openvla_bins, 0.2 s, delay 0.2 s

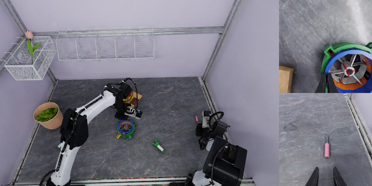R 360 181 935, 0 -29 96, 100 0 0, 25. L -69 153 941, 27 65 71, -34 76 -56, 6. Camera 888, -1 -63 -78

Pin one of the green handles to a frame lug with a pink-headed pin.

128 128 127 128 128 128 71 130 126 130 130 132 131 0
